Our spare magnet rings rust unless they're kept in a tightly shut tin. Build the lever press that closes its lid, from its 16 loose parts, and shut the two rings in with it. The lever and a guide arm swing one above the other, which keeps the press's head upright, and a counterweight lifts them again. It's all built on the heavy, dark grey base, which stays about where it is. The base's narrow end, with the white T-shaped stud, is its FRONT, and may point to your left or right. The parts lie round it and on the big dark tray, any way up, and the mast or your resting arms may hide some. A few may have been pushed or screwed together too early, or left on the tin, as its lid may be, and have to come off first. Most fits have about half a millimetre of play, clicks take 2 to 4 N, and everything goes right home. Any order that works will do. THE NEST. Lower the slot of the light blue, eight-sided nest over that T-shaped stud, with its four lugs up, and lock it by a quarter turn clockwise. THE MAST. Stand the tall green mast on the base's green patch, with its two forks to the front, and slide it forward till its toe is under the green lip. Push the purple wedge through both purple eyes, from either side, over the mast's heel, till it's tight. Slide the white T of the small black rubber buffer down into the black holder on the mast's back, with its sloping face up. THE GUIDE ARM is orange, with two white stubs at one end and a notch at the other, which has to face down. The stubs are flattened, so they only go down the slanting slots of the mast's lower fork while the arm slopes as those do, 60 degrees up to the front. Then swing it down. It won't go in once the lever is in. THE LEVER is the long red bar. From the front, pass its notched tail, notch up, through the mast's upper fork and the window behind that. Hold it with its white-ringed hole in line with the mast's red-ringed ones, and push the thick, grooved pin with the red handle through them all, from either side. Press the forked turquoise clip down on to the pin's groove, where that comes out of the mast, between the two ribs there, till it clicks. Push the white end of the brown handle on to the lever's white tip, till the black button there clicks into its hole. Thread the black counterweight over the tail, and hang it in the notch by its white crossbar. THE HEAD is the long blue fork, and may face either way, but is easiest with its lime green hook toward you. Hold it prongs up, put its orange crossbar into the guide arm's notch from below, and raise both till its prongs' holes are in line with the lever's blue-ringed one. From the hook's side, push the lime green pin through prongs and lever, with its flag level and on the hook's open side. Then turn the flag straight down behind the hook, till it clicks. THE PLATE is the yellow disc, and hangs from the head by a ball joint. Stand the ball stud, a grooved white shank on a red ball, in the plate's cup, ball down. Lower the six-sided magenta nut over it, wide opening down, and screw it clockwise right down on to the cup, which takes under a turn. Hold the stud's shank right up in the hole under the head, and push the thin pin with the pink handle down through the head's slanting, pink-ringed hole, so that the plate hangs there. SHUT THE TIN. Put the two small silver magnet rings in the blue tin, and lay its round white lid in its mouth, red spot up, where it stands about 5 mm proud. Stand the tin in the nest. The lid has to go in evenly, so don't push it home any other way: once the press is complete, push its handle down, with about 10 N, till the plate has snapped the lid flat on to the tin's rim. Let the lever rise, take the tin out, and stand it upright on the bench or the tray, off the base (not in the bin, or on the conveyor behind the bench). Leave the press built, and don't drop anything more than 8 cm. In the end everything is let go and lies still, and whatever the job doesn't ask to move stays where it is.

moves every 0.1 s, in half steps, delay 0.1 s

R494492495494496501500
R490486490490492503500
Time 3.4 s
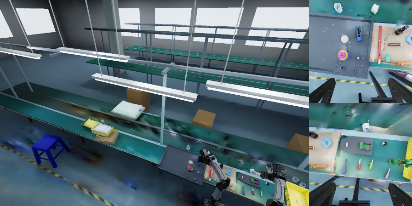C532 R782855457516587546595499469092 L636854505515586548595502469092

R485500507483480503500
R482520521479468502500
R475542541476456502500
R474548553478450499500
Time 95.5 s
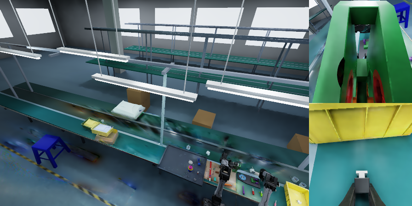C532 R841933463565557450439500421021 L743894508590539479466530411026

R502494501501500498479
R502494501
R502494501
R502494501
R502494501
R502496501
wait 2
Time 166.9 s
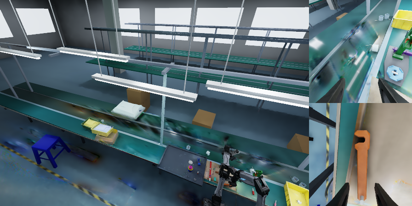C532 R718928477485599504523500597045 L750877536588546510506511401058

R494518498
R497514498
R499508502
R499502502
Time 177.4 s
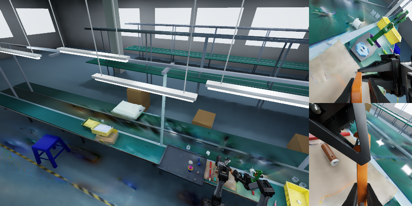C532 R735915506465537586581466547015 L729904510589545490520443420025

L510522500498498506500
L504520501
L502518501
L502518501
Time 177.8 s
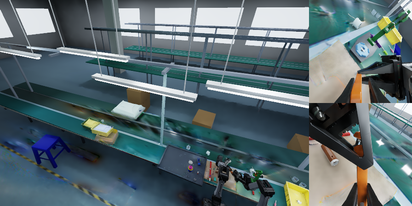C532 R735915506465537586581466547015 L730905510588546490520443420025

L502518501
L502518501
L499516502
L498512503
L496506505
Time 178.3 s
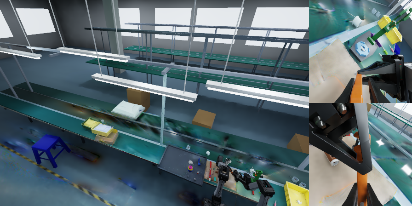C532 R735915506465537586581466547015 L731906509588547489521443421025

L498502506
L498502503
hold
hold
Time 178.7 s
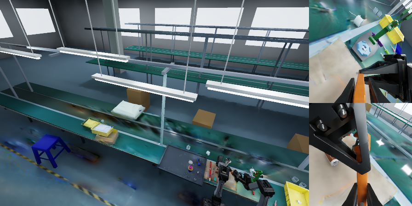C532 R735915506465537586581466547015 L731907509587548490522443421025

hold
L499498502500500500475
L499498502500500500475
L501498498498502499489
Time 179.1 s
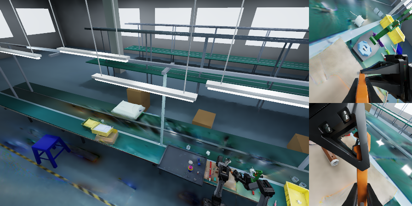C532 R735915506465537586581466547015 L730907510587548491523444421011

L501498498498502499489
L501498498498502499489
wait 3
L500496500
L500494500
L500494500
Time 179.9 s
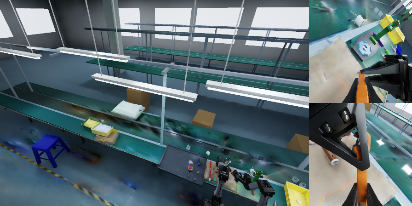C532 R735915506465537586581466548015 L731908510587548490523443421011

L501494498
L500494500
L500494500
L500494500
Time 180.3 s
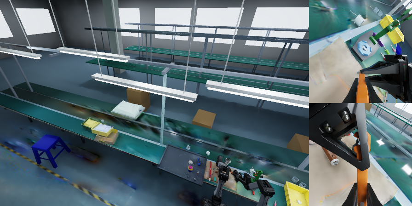C532 R735915506465537586581466547015 L731908510587548490523442421011

L501496498
L501496498
L501496498
R499500502501500498533 L500496500
R500500500501500498533
R502500501500500500525
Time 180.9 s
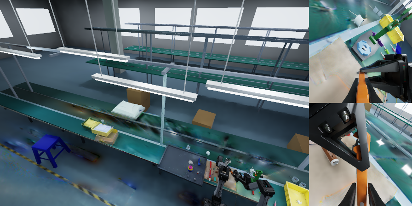C532 R735915506465537586581466547034 L730907509587548489522443421011

hold
hold
hold
hold
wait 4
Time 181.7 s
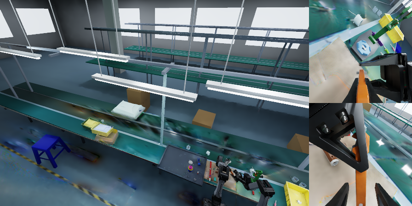C532 R735915506465537586581466547046 L730907509587548489521443421011

R500500497
R501496496
R503496490
R503494485
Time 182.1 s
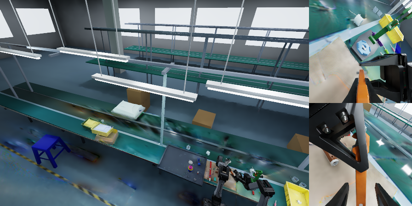C532 R735915506465537586581466547046 L730907509587548489522442421011

R507494478
R511498468
R515502456
R519506447493500500500
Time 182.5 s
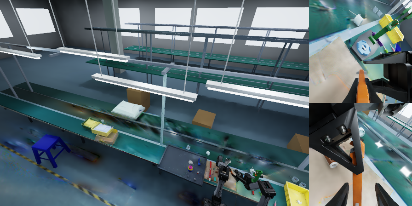C532 R736911505465533588581464546046 L730907509587548489522442421011

R525504449491508506500
R532506449487516510500
R538508456486524519500
R544508460483534530500
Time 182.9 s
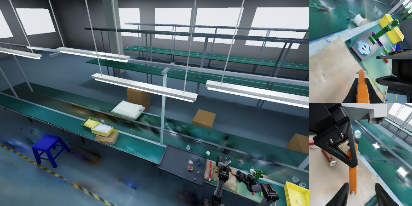C532 R739905500467530590583463542046 L730907509587548489522442421011

R553512465481540536500
R559510467483546540500
R565512466484548543500 L507478498502504501490
R566516464485548544500 L514458495502508504490
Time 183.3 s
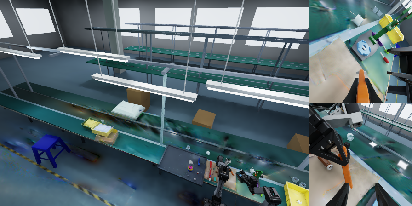C532 R745901497476526594592476530046 L731907510587548489522443421011

R562518466488546543500 L531438498509514502490
R558520468490544540500 L545434493516520502490
R550518472492538534500 L548448486515522503490
R555512473495540534500 L550460482518524503490
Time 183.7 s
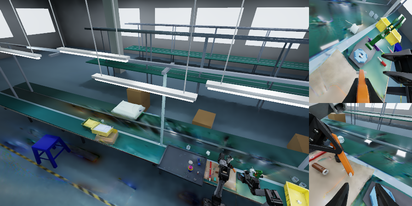C532 R752900494489525596599494513046 L736896512588546488516449415011

R559506471498542536500 L553472485519526504490
R550508472497536530500 L541496488514522508490
R554510470501538533500 L546506484516524509490
R558512468501540536500 L550508480517526510490
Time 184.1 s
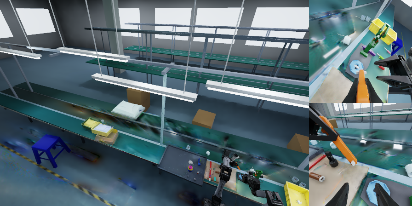C532 R758899492499524597600508499046 L746884511588545484503462408011

R549516471499534529500 L536516485513520510490
R551510471503536530500 L543512479517522507490
R554508468505540534500 L547512477518524509490
R564512460506546539500 L559504474525528506490
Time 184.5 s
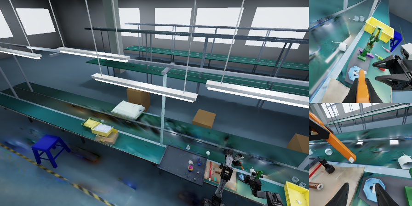C532 R764898490509523597597522486046 L754878509587545478491472404011

R568512458508548540500 L566502464528532506490
R554512468507538530500 L541518471518522509490
R552514466507536530500 L539522471518520509490
R552516464507536530500 L537528473517518510490
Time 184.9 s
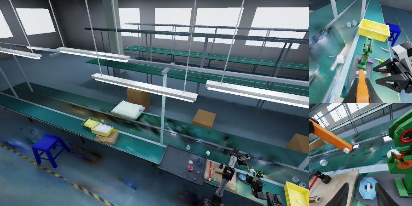C532 R771898487521521595589537472046 L765871504585545472475488404011

R545516466505532526500 L533530482514514511490
R542516466507532525500 L535534476513514510490
R539514467508532523500 L533538475510512510490
R539516467505530521500 L527540483507508510490
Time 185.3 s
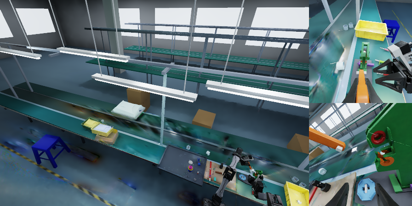C532 R776898484530521593580548464046 L771868500584545470467498406011

R541518465506530522500 L528542486506506512490
R541518465506530522500 L523542489503504512490
R536520465506528519500 L520544493503502512490
R532518467504526518500 L518546493500502513490
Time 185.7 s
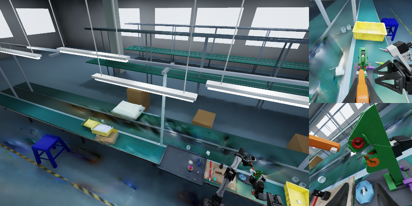C532 R781898482537521591572556458046 L776867497583545468463502407011

R531518468504524518500 L516546495500500513490
R528518469504522515500 L517546497502500511490
R523520472502518511500 L517548497500500513490
R516518475500514507500 L518548499500498513490
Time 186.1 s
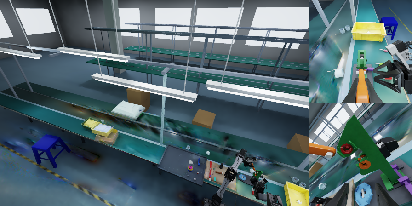C532 R783899481541521589565562455046 L778867495583546467461503408011

R514516478498512506500 L517548500499498512490
R513518480498512506500 L512548501499498512490
R511518478496512505500 L509546504499498512490
R511518478498512503500 L507546508499496512490
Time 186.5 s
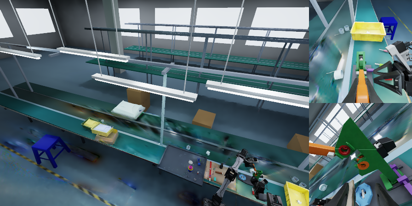C532 R784899480542521588563563455046 L779868494582546466460504408011

R509516482498510503500 L507546508499496512490
R507510488499506502500 L507546508499496512490
R505502496 L507544508499496512490
L505542506497498510490
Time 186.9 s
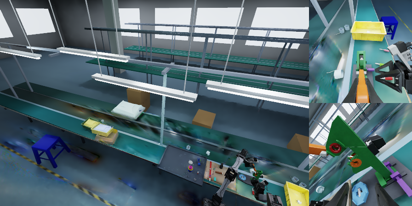C532 R785901478546523586560563451046 L780869494582547467461504408011

L502532504497498508490
L499514502
hold
L497496498
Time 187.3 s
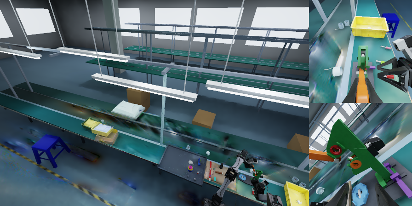C532 R785900478546522586560564452046 L780874495580550468462502408011

L497496498
R497504500 L498496496
R497504500 L498496496
L498496496
L498496496
L498496496
L497496498
L497496498
L500500497
L503504500
L504502498499500502490
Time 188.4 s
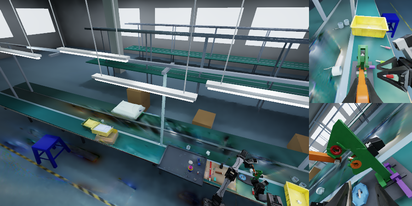C532 R785900478546521586560564452046 L780875495580550467462501408011

L505498496
L506500495497500500490
L510500497
L508502499
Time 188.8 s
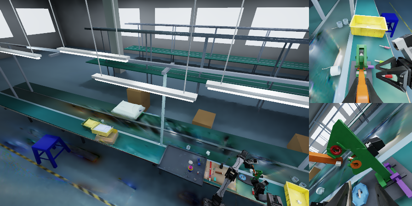C532 R785900478546521586560564452046 L780875494579551466461499408011

L509502502
L508504503498500499490
L509506504
L510508503
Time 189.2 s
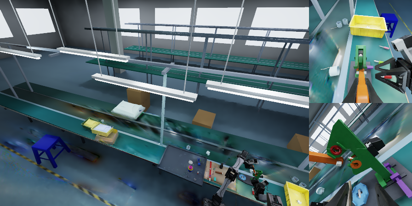C532 R785900478546522586560564452046 L781875494579551466461498408011

L510510503
L512512504500502500490
L512514504
L514516505
L512518504
L512518504
